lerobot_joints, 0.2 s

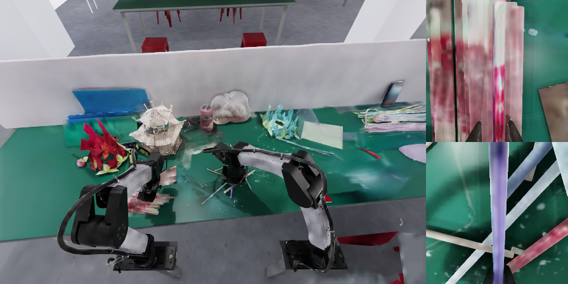R joints 45 123 93 -59 2 55, 293 -23 19, 4 -2 -100, -18 -98 1, 7. L joints -5 86 45 -49 -21 -88, 229 353 30, 4 36 -93, 99 -11 -1, 20. Camera -117 60 825, 63 1 -78, 0 -100 -1
{"right_j1.pos": 45.2, "right_j2.pos": 123.1, "right_j3.pos": 92.7, "right_j4.pos": -59.1, "right_j5.pos": 2.5, "right_j6.pos": 55.5, "right_grip.pos": 7, "left_j1.pos": -4.7, "left_j2.pos": 85.9, "left_j3.pos": 44.7, "left_j4.pos": -49.0, "left_j5.pos": -21.0, "left_j6.pos": -87.9, "left_grip.pos": 22}

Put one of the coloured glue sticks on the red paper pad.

{"right_j1.pos": 45.2, "right_j2.pos": 123.0, "right_j3.pos": 93.9, "right_j4.pos": -60.0, "right_j5.pos": 2.8, "right_j6.pos": 55.4, "right_grip.pos": 2, "left_j1.pos": -4.2, "left_j2.pos": 85.8, "left_j3.pos": 43.9, "left_j4.pos": -48.4, "left_j5.pos": -22.4, "left_j6.pos": -87.4, "left_grip.pos": 23}
